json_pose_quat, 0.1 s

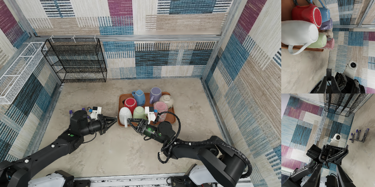R 245 -8 225, 46 88 10, 27 -3 -96, 28. L 279 75 180, 46 -84 -30, 13 -27 95, 8. Camera -123 -58 883, 64 -1 -77, -3 -100 -2
{"right": {"position": [0.245, -0.008, 0.225], "rotation": [0.692, -0.666, 0.076, -0.268], "gripper": 0.028}, "left": {"position": [0.279, 0.075, 0.180], "rotation": [0.573, 0.782, 0.193, 0.150], "gripper": 0.008}}

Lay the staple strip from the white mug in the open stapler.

{"right": {"position": [0.242, -0.004, 0.213], "rotation": [0.661, -0.678, -0.028, -0.319]}, "left": {"position": [0.282, 0.102, 0.157], "rotation": [0.479, 0.859, 0.146, 0.102], "gripper": 0.005}}
